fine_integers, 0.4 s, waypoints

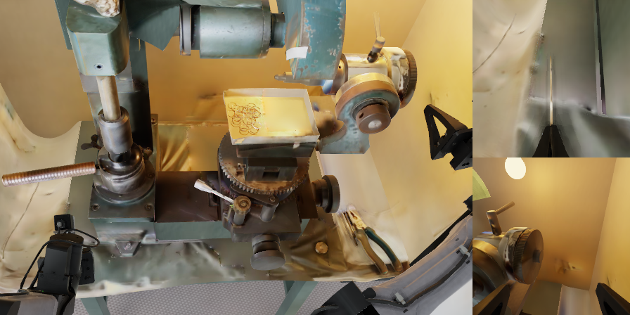R 292 -435 480, 98 22 0, 22 -98 -2, 91. L 287 218 15, 72 10 -69, 11 -99 -4, 2. Camera -122 -8 907, 59 -14 -79, -9 -99 11
29238,-43518,47982,-20967,-2164,-20956,9090,28726,21757,1451,-28140,-1291,-12097,160

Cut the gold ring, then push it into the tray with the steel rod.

29249,-43515,47965,-20965,-2162,-20951,9198,28681,20813,650,-28601,-655,-12155,1783
